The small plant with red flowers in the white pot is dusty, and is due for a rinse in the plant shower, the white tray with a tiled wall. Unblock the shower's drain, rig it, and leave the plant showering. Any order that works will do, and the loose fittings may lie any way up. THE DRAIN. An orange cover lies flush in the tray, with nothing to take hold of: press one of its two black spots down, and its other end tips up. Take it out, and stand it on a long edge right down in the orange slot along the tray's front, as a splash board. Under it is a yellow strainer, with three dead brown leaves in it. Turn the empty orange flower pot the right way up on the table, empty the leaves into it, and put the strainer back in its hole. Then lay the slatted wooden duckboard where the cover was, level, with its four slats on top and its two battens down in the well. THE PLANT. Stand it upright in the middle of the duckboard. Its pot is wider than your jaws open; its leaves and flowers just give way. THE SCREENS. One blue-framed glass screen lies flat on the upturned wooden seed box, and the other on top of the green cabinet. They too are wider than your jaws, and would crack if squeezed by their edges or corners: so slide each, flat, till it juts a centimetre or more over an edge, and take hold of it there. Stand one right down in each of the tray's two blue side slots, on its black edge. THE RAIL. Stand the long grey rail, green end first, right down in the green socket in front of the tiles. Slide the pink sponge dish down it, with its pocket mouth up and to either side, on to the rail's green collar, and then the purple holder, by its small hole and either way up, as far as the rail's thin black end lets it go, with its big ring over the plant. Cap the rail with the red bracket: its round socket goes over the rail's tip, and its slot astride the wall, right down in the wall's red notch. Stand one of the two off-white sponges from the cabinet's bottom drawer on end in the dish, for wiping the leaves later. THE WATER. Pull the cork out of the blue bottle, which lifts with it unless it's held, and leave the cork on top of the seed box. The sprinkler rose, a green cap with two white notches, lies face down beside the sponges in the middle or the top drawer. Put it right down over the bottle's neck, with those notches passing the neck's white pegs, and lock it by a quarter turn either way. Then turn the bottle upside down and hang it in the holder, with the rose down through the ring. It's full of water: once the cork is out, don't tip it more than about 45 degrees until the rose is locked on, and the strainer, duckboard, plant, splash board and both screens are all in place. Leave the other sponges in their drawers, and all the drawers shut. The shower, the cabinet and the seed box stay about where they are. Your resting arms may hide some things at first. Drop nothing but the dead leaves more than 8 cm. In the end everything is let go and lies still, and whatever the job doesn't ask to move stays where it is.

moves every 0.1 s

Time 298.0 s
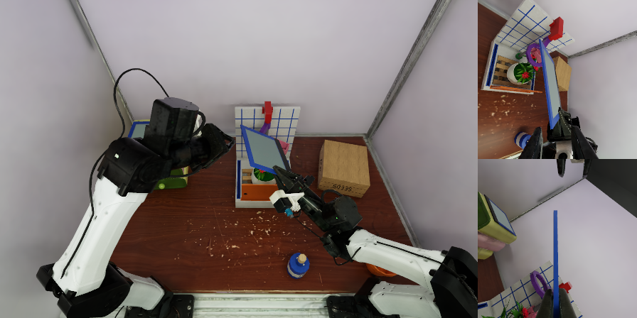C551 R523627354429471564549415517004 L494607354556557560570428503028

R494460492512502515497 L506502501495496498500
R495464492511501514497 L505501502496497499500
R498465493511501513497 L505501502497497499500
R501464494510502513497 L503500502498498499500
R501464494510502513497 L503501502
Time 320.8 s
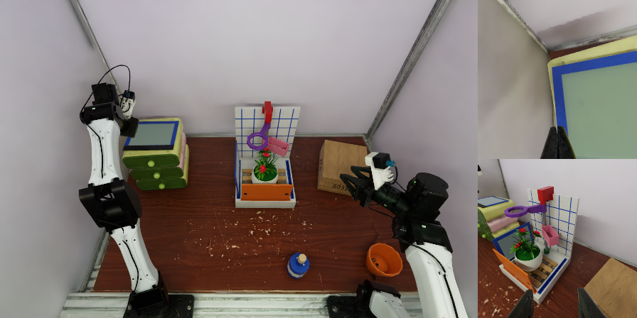C551 R581643360443517581582498558041 L401652418478578559593534490000

L490510509
L491513508
L491512508
L491510507502501500500
L492511507
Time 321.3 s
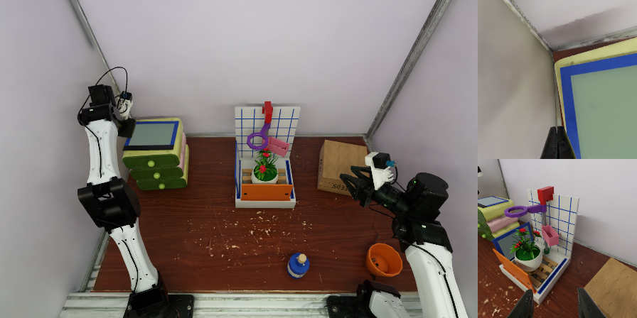C551 R581643360443517581582498558041 L397654419477577560593535490000

L495511506
L497506506
L499504506
L499505505
L499505504
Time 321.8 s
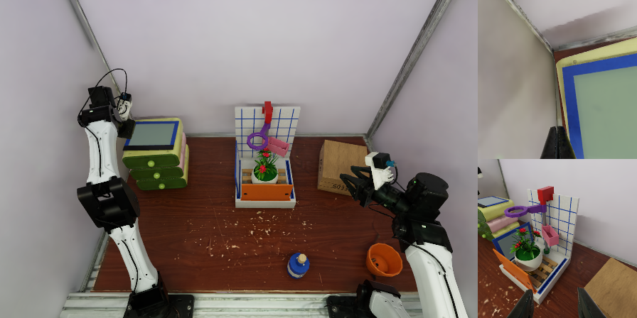C551 R581643360443517581582498558041 L397655419477577560593535490000

L499505504
L499505503
L499503502
L500503502
L500501501
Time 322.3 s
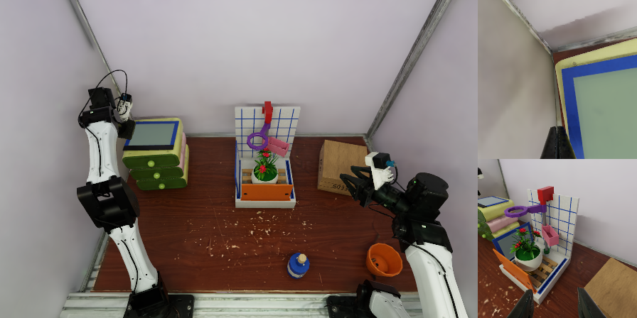C551 R581643360443517581582498558041 L397656420478576561593535489000

hold
hold
hold
L499506501
L498510502500500501500
L499512501
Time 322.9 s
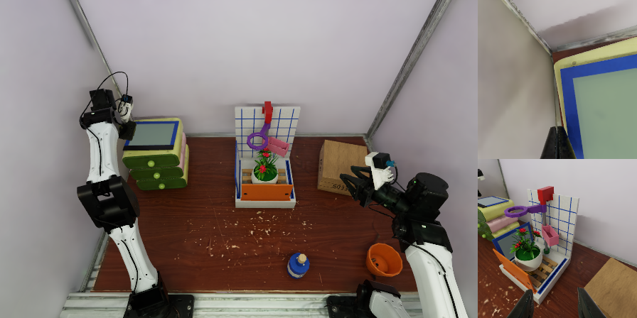C551 R581643360443517581582498558041 L396659421479577560593535489000

L499509500
L499499499
L501501495500499500500
L501501493
L502501492
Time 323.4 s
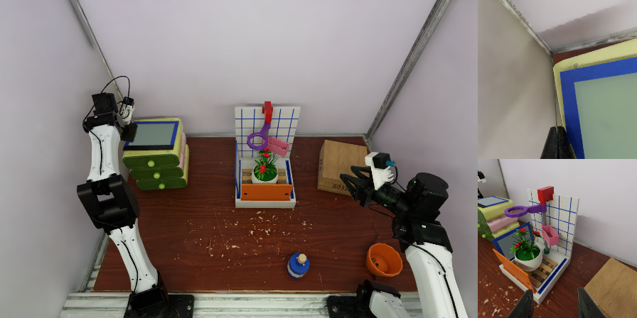C551 R581643360443517581582498558041 L396661422478575562593536490000

L507501492
L512501493
L517501493
L519501492497498499500
L523501491497498499500
L527501491497499498500
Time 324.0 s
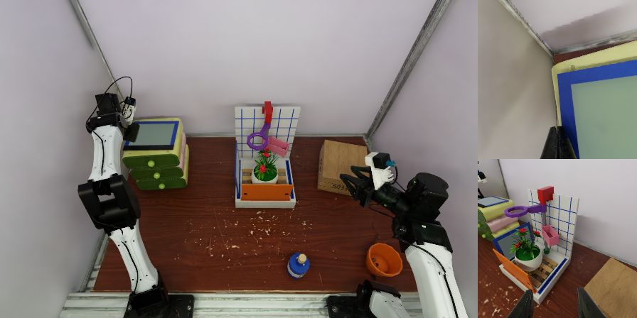C551 R581643360443517581582498558041 L397661423476574563592538491000

L527501491497500497500
L526501490497500497500
L524501490496500497500
L524501490496500497500
L524502490496500497500
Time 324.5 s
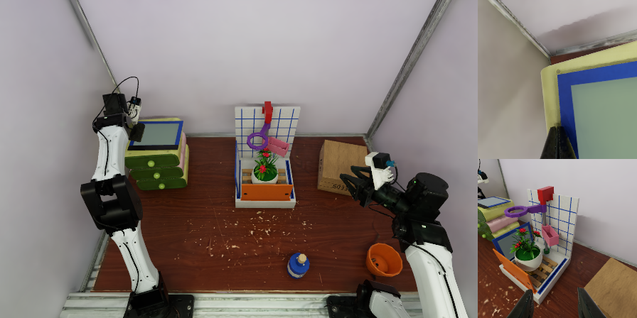C551 R581643360443517581582498558041 L402661423475573563592539492000

L524501489496501497500
L523501489496501496500
L520502489496501496500
L518501489496501496500
L517502488496501496500
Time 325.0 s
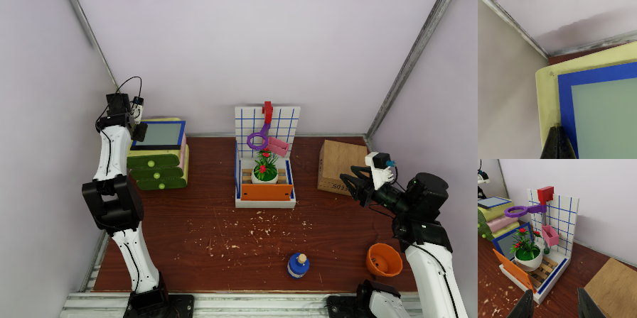C551 R581643360443517581582498558041 L404661423475573563592539492000

L517502488496501496500
L517502488496501496500
L517502488495501497500
L515502489495501497500
L510502492496500498500
